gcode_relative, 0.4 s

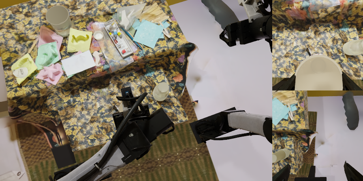R 278 -357 324, 48 0 -88, -2 -100 0, 92. L 168 47 200, 57 -3 -82, -7 -100 -2, 73. Camera 68 59 848, 24 -9 -97, -33 -94 0

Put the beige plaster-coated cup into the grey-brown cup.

T2 G91 G1 X-0.2 Y0.1 Z-24.3 A-0.2 B-0.1 C0.0 S68.4
